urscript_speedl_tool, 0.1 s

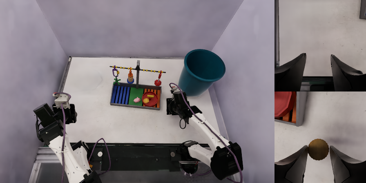R 239 895 378, -11 81 58, 99 5 11, 42. L -346 784 302, 0 65 76, 100 0 0, 47. Camera 987, 2 87 49, 100 -2 0

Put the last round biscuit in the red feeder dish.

speedl(in_tool([0.085, -0.092, 0.105, 0.66, 0.25, -0.88]), a=5) # right
rq_move(255) # right
speedl(in_tool([0.000, 0.000, 0.000, 0.00, 0.00, 0.00]), a=5) # left
rq_move(113) # left
